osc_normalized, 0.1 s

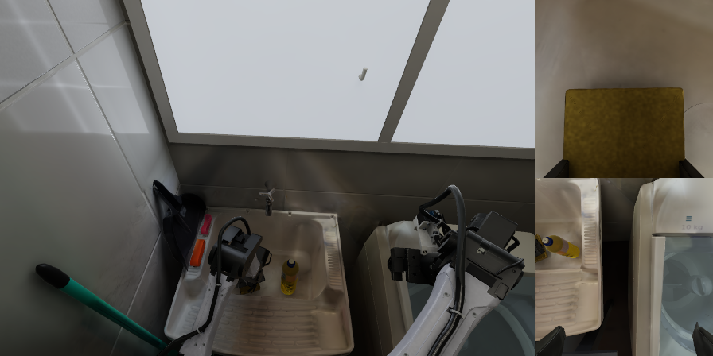R 221 -319 558, 48 -3 -88, -5 -100 1, 92. L 404 98 49, 38 20 -91, 37 -93 -5, 70. Camera -75 -8 1119, 70 4 -71, 6 -100 1

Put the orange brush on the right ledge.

[0.000, 0.000, 0.000, 0.000, 0.000, 0.000, -1.00, 0.083, -0.076, 0.133, 0.020, 0.000, -0.022, -0.42]
